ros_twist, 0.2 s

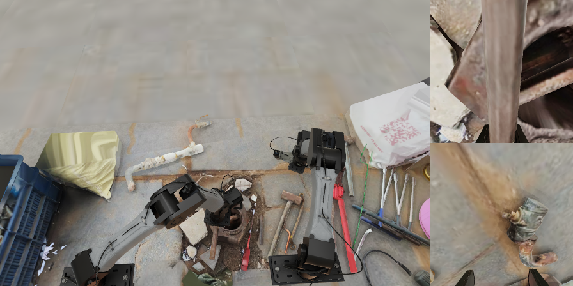R 473 -442 94, 26 -13 -96, 86 -42 28, 49. L 227 -57 78, 1 1 -100, -20 -98 -1, 21. Camera -112 -46 1201, 55 -2 -83, -5 -100 -1

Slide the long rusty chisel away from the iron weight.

right_twist: {linear: {x: -0.134, y: 0.244, z: -0.030}, angular: {x: 0.12, y: 0.25, z: 0.11}}
right_gripper: {position: 0.049}
left_twist: {linear: {x: 0.000, y: 0.308, z: -0.038}, angular: {x: 0.05, y: 0.07, z: 0.08}}
left_gripper: {position: 0.000}
